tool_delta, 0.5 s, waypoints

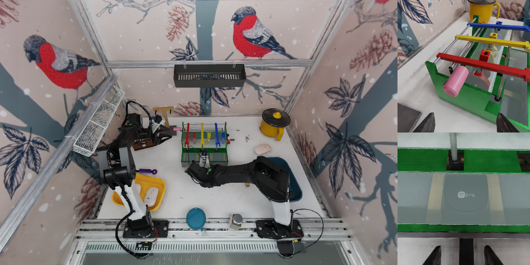R 22 804 442, -1 68 74, 100 0 1, 44. L -179 670 583, 86 37 36, 39 -1 -92, 64. Camera 848, -1 75 66, 100 1 0

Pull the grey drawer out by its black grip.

R500500500499499501499 L511506490501501503501
